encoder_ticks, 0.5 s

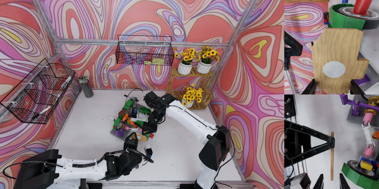R joints 39 106 101 -77 -27 -35, 241 -9 188, -19 44 -88, 94 -17 -29, 22. L joints -74 78 31 14 -59 64, 228 48 143, 94 -17 -28, -27 10 -96, 47. Camera -90 15 818, 70 -1 -72, 0 -100 2
2495,3251,3202,1172,1736,1649,22,1209,2937,2400,2213,1379,2777,47

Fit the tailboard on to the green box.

2506,3244,3155,1242,1738,1676,22,1209,2936,2401,2213,1379,2775,2
